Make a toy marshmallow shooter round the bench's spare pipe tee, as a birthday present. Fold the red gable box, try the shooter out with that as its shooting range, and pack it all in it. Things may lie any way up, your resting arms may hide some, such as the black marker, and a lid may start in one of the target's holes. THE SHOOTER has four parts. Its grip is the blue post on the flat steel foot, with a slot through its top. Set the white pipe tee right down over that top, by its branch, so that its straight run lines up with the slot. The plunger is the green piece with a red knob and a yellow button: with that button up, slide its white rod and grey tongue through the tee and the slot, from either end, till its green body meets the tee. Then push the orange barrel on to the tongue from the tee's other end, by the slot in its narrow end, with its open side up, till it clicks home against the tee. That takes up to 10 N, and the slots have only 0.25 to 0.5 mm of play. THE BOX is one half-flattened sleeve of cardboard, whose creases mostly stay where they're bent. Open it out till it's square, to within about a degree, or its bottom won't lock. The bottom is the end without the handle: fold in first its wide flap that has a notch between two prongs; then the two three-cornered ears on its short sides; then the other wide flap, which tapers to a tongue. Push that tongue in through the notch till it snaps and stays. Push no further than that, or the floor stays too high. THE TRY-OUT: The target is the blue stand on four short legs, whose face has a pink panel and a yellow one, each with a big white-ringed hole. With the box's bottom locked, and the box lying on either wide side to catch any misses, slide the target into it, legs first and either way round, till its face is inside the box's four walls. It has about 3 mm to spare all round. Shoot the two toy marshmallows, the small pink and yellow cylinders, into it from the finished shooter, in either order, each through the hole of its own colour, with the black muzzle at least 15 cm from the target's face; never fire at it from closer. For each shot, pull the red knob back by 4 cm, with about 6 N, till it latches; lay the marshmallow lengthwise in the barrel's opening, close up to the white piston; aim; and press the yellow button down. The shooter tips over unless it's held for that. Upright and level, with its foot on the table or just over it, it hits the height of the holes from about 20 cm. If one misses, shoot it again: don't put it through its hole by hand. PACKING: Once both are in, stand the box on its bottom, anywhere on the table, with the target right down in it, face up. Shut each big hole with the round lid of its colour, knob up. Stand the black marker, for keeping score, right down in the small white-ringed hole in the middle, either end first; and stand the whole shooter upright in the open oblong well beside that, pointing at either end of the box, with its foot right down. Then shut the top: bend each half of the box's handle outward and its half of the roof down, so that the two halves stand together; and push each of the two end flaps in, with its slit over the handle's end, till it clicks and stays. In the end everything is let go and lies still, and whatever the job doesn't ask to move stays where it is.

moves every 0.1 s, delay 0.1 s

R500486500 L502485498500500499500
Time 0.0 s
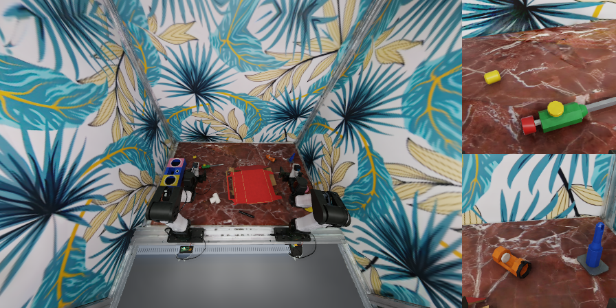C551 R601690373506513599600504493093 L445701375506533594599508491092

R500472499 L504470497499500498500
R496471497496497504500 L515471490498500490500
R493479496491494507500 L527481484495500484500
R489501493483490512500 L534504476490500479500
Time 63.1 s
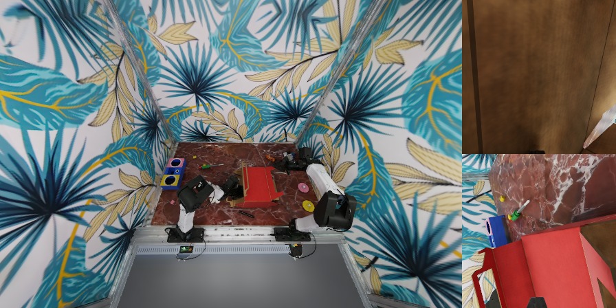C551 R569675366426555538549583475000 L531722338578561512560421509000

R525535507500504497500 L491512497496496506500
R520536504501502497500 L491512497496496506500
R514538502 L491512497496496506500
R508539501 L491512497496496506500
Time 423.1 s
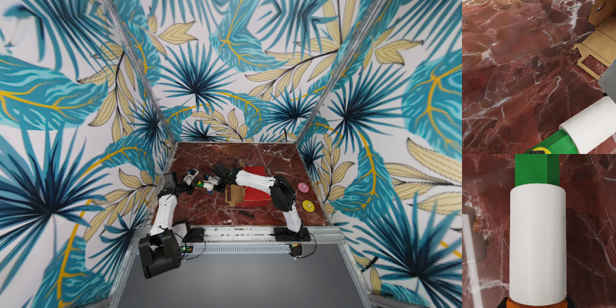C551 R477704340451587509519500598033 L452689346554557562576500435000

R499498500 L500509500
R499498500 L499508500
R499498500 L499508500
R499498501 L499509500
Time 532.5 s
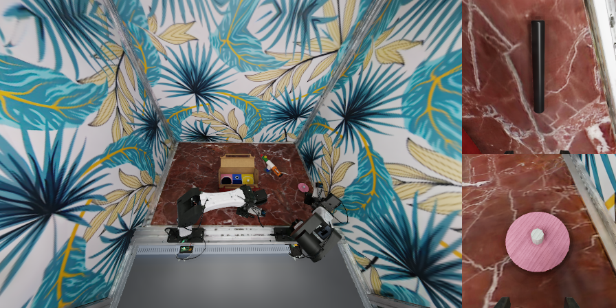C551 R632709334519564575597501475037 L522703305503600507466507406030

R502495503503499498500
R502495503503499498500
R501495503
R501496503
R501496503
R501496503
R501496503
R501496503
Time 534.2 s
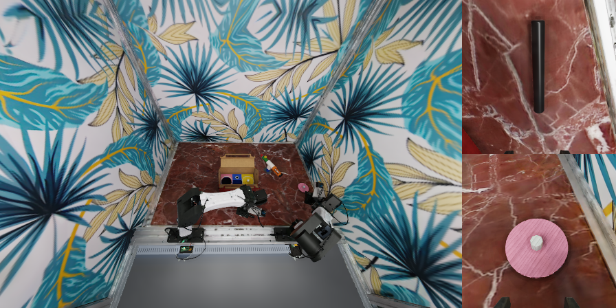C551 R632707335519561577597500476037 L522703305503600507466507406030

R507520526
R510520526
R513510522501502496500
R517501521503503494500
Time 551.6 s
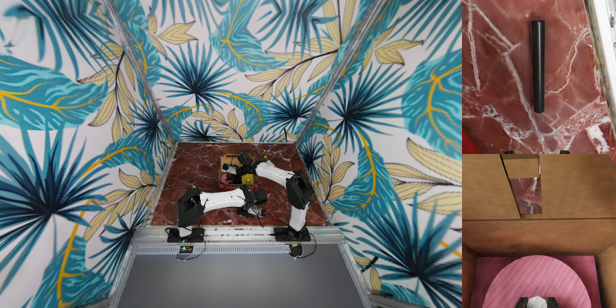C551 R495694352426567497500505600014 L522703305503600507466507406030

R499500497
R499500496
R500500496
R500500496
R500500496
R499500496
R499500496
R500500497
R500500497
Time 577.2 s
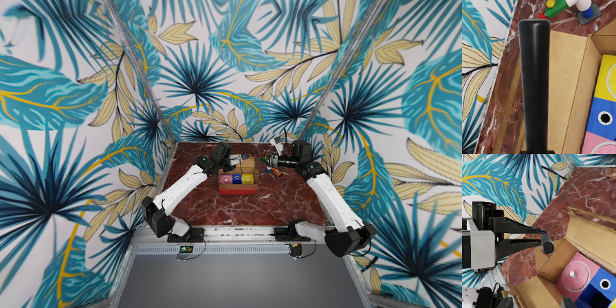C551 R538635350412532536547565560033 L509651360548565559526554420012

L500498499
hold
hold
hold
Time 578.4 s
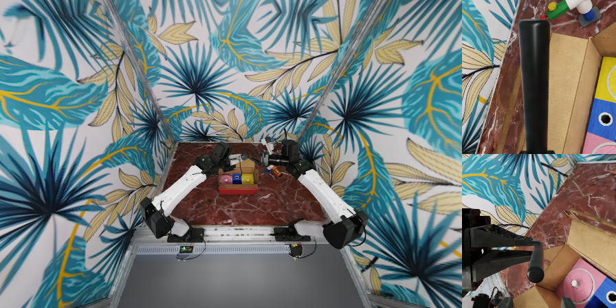C551 R528640355412533534547566559033 L508650359549564559526554420012

R488500506
R488501504
R490500503
R490500503
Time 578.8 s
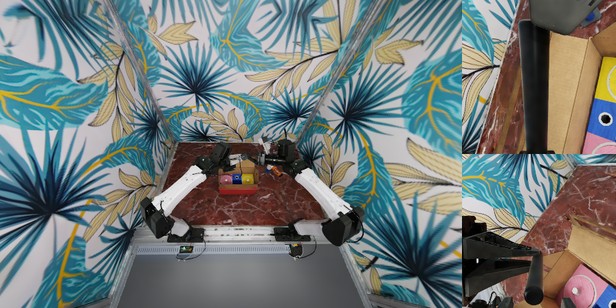C551 R525641357412532535547565559033 L508650359549564559526554420012

R490500503
R489501503
R492500503
R494498502
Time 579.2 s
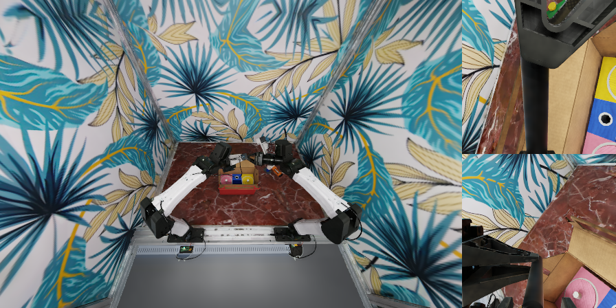C551 R523642358412532535548566559033 L508650359549564559526554420012

R497497501
R497496500
R497496499
R497497499
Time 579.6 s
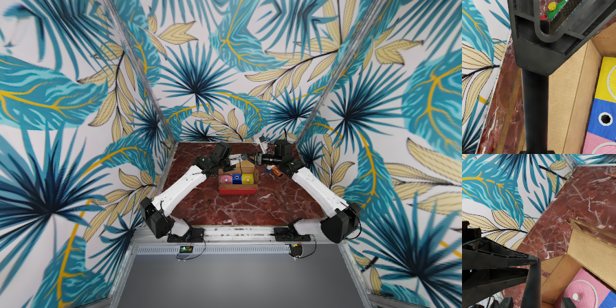C551 R522642358412532535548565559033 L508650359549564559526554420012

R497497499
R497496499
R497497499
R497497499
R497497499
R497497499
R497497499
R497497499
R498497499
R499497500
R499497500
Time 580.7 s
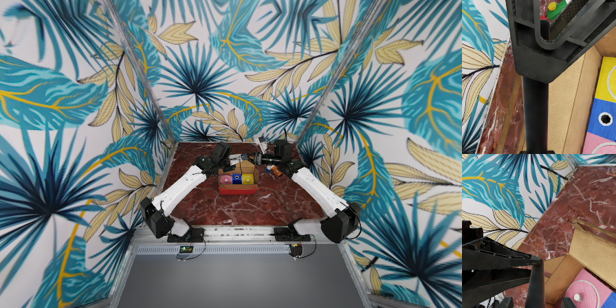C551 R522642358412532535547565559033 L508650359549564559526554420012

R500497500
R500497500
R500497500
R500497500
R500497500
R499497500
R500497500
R500497500
R500497500
R500497500
R499497500
R500497500
R500497500
R500497500
R499497500
R499497500
R500497500
R500497500
R500497500
R500498500
R500497500
R500497500
R500498500
R500498500
R500497500501500500467
R499498500501500500467
R500498501501500500488
R500498501501500500489
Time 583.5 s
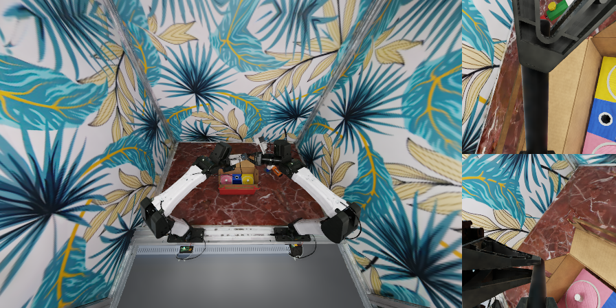C551 R522642358412532535547565559012 L508650359549564560526554420012

R500498501501500500489
R500498501501500500489
R500498501
R500498501
R500498501
R500498500
R500498500
R500498500
hold
R500498500
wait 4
L500500500499500501521
L500500500499500501521
L500500500499500501517
hold
R500502500 L499497500
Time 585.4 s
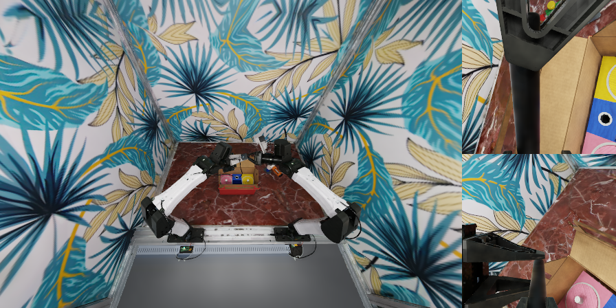C551 R522641358412531535547565560012 L509651359549564559526554420032

R500502500 L499496500
R500502499 L490492494
R500502499 L480490489
R500502500 L467490483496499494500
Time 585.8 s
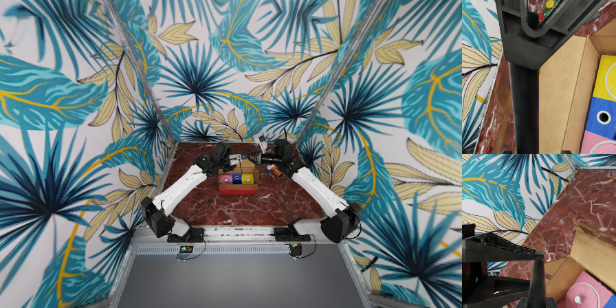C551 R522641358412531535547565560012 L508651359548565558526553419032

R500502500 L458489480493498488500
R497507500501499492490 L457496478489498484500
R494511500503499484490 L464502477486498482500
R492517500504498477490 L470507477484499480500
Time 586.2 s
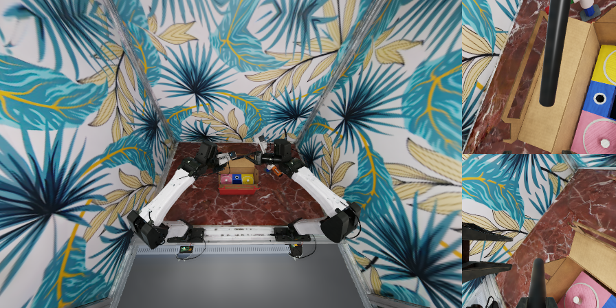C551 R521641359413533536548563561012 L494647356552563558536546418032

R494524499503499472490 L473508477483499479500
R498532500502500469490 L473506477483500478506
R501535499501500468490 L475504476484500478506
R505532498499501475490 L486502479488502483500
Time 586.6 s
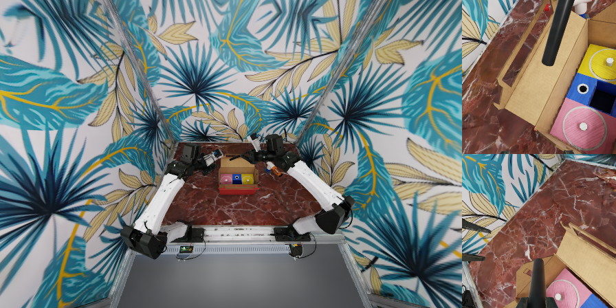C551 R516641359420548537558546567012 L482649353560560552548525416036

R507529498499501477490 L490502479489503485500
R507526497499501479490 L491502480489503486500
R504522498500500480490 L487503481489501487500
R504520497499500483490 L490504483491502489500
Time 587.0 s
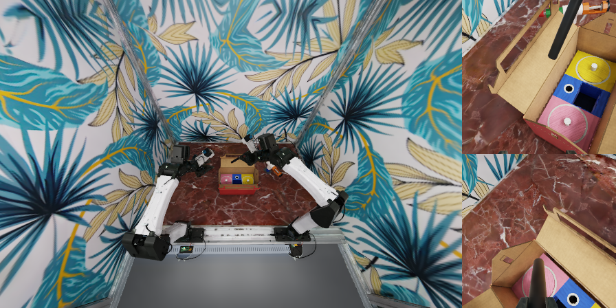C551 R515646360431562538566531568012 L475649350568556548552509415038

R504521498499500481490 L498503484495503492500
R504521498499501480490 L502502486497504495500
R502521497500500480490 L504502488499503497500
R504523496500500479490 L502501491
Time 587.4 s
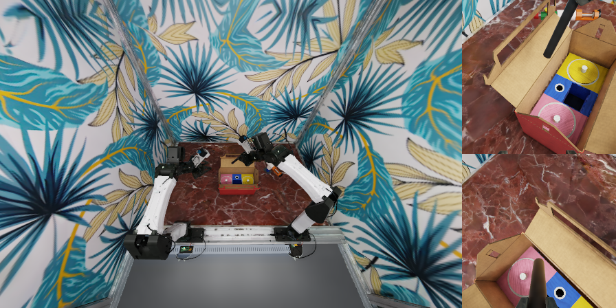C551 R513648360440570540569519570012 L473649348572553545553500415038

R506522497500501479490 L501501492
R506521498500501479490 L501502493
R507519498499501482490 L501502493
R509517497498501486490 L501502493
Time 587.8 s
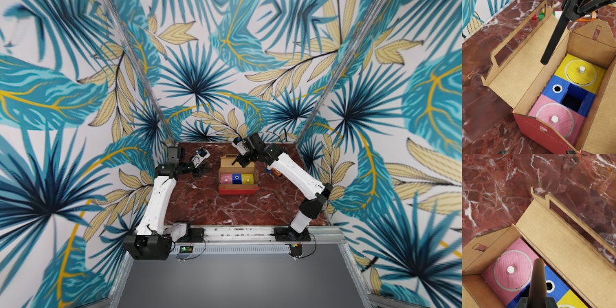C551 R511651360451577541570506571012 L474649348572553544552500415038

R511515497497501490490 L501502493
R510512497497501493490 L501502493
R508510497497501494490 L501502493
R506509497498501495490 L501501494
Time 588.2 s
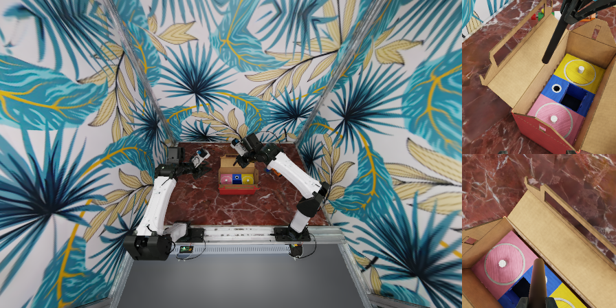C551 R512653360457580542570501571012 L474649347573553544552500415038

R506509497497501496490 L500501497
R505510497497501496490
R505510496497500496490
R505510496497500496490
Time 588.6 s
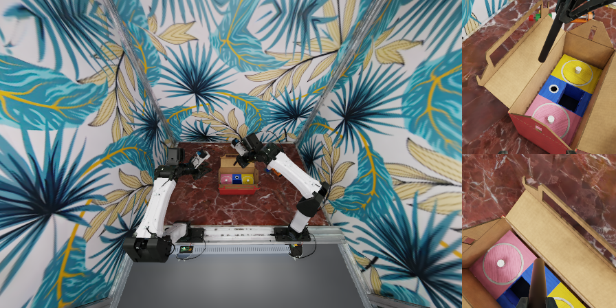C551 R512653360457580542571500571012 L474649346573552544551500414038

R505510496497501496490
R505510496497501496490
R505510496497501496490
R505510496497501496490
R505510496497500496490
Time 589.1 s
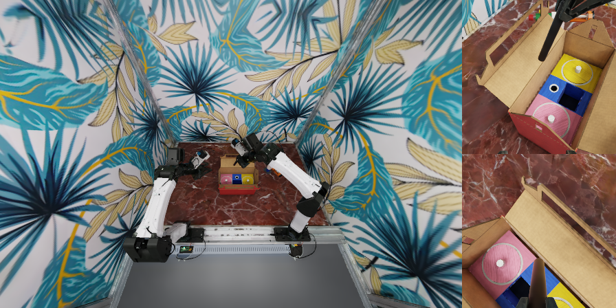C551 R512653360457580543571500571012 L474649346573552544551500414038

R505510496497500496490
R505510496497500496490
R505510496496501496490
R505510496496501496490
R504509496497501497490
R503508497498501498490
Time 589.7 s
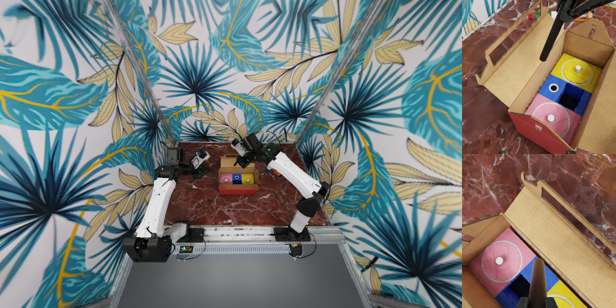C551 R512654360458581542571500571012 L474650346573552543551500414038

R503507497498501498490
R503507497498501498490
R503507497498501498490
R503507497498501498490
R503507497498501498490
R502507497498500498490
R502507498498500498490
R502505498
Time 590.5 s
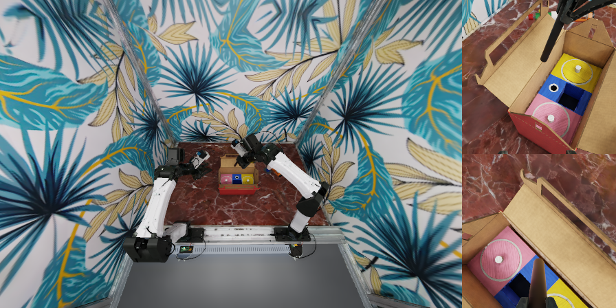C551 R513654360459581542571499571012 L474650346573552543551500414038

R502505498
R502505498
R502504498
R502504498
R502504498
R502504498
R502504498
R502504499
R502504499
R502504499
R501504499
R501503499
R501503499
R502503499
R501503499
R501503499
R501503499
R501503499
R502513499496500497490
R502523498494500495490
R501532499492500493490
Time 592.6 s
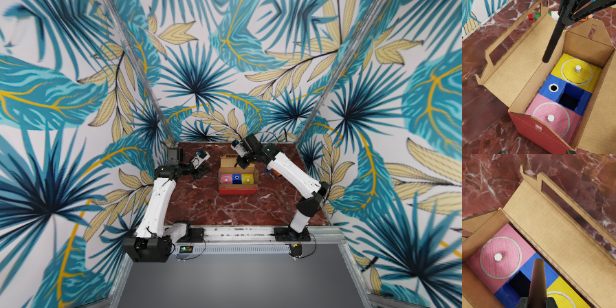C551 R513655359460582541571499571012 L474650346573552543551500414038

R501537499491500492490
R501537500491500492490
R502535499492500493490
R502524499494501495490
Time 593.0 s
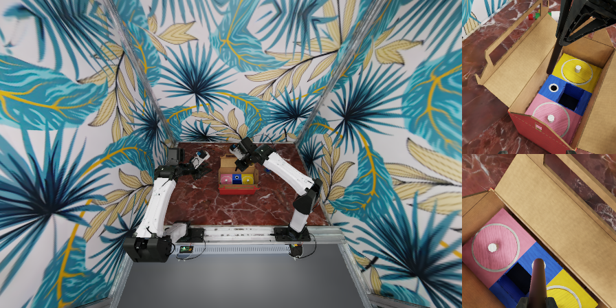C551 R513665359467588534571499571012 L474650346573552543551500414038

R502521499495501496490
R501519500495501496490
R502520500495501496490
R502518501495501496490
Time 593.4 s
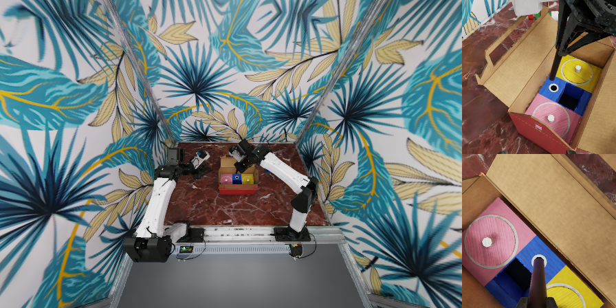C551 R513671359470591530570500571012 L474650346573552543551500414038

R502516500496501496490
R502514500496501497490
R502514500496501497490
R502514500496501497490
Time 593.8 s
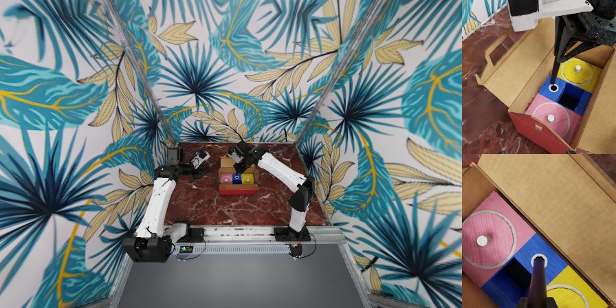C551 R513675359473592528570500571012 L474650346573552543551500414038

R503515499496501497490
R503514499496501497490
R503511499496501497490
R502509500497501498490
